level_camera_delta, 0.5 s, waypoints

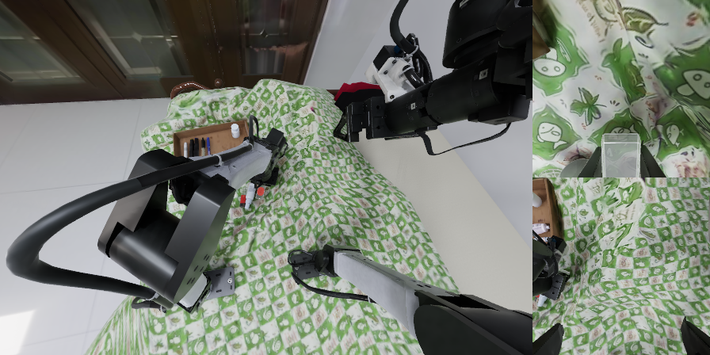R 218 243 226, -8 89 45, 99 1 16, 92. L 25 539 222, 8 99 11, 98 -5 -20, 28. Camera 568, 6 91 40, 100 -7 0

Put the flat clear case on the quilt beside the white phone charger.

R500500500500500500501 L454443477500499499490
